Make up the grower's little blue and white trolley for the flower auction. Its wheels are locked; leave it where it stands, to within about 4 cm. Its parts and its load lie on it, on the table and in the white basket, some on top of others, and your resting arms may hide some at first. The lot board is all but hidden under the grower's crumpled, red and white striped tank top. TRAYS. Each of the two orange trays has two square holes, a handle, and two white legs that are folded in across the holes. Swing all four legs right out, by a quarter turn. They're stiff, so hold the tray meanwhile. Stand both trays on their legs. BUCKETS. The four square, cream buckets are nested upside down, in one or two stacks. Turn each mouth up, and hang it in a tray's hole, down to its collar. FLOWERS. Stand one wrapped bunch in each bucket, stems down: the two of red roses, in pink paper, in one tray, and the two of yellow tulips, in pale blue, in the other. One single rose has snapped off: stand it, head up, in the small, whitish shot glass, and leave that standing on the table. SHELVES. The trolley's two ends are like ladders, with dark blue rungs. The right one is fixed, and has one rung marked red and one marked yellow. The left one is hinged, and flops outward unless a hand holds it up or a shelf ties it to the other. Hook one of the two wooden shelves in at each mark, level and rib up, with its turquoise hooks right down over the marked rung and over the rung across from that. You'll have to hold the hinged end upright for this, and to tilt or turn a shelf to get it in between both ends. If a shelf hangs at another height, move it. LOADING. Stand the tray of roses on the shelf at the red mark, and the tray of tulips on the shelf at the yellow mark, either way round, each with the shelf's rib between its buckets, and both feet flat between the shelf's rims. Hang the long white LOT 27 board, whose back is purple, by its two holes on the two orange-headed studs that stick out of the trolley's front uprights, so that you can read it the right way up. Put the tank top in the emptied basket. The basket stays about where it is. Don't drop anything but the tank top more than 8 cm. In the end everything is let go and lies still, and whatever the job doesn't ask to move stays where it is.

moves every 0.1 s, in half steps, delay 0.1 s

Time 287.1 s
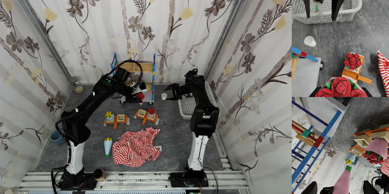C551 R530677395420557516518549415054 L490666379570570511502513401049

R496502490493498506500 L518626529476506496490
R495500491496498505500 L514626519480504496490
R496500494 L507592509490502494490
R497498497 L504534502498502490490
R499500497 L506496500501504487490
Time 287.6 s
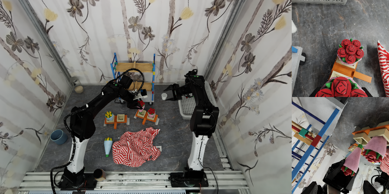C551 R530677394419556514518548414054 L490689381567575498501497400049

L506476500503504488490
L505476498501502487490
L505476498500502489490
L505478498500502489490
L505478498500502489490
L505478498500502489490
L504478500502502490490
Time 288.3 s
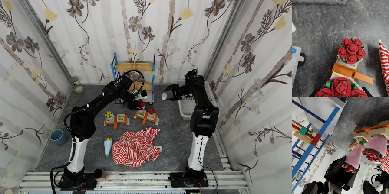C551 R530677394418556514518548414054 L490690381568573498500497400049

L503482499501502492490
L501486498
L500488496
L500492496
L497492497
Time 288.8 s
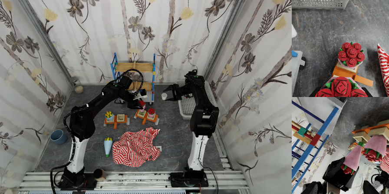C551 R530677393418556513518548414054 L491688381571571497499497400049

L499492497
L498492499
L498496499
hold
hold
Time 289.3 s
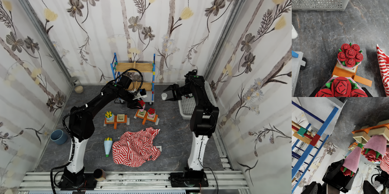C551 R530677393418556513518547414054 L491687381571570498499498400049

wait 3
L503508508502500501490
L505514515504498500490
L506526516
L507540514
L505552513
L505558513503500499490
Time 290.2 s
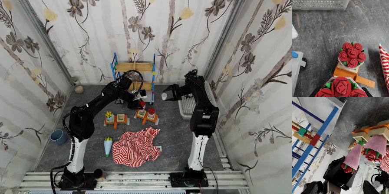C551 R530677393418556513518547414054 L491690381571570499499499400049

L505562513
L504568510502500501490
L503560508499500502490
L502554505
L502544505
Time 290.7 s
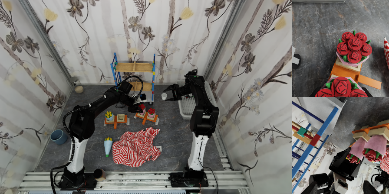C551 R530677393418556513518547414054 L491698381572570498499499400049

L502540505
L501528507
L503526508
L501526507
L502526505
